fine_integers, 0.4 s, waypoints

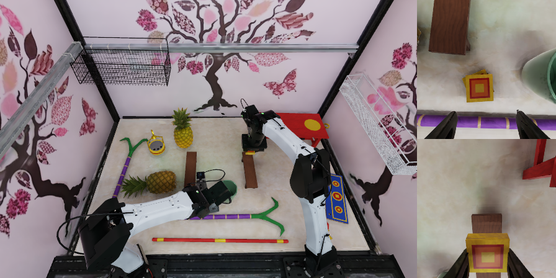R 451 -133 106, 19 2 -98, -2 -100 -2, 42. L 220 80 78, 47 -1 -88, 7 -100 4, 69. Camera -118 65 880, 63 -1 -77, -1 -100 0
45088,-13349,10555,-31091,272,-2999,4161,22044,7963,7766,30180,1210,7617,6912

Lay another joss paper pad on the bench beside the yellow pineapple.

44636,-13184,8965,-31282,319,-2554,3612,22333,8951,7044,30572,1201,8259,6832
